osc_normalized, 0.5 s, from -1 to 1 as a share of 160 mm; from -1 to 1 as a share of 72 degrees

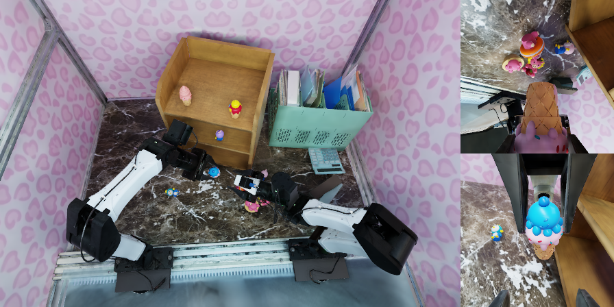R 217 -24 170, 46 86 -20, 86 -38 33, 51. L 243 46 194, -4 -68 -74, 86 -40 32, 39. Camera -110 2 972, 47 -2 -88, -6 -100 -1

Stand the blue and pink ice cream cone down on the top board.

[0.004, 0.000, -0.001, -0.005, -0.003, 0.003, -0.13, -0.004, 0.000, 0.001, 0.001, 0.005, 0.000, 1.00]
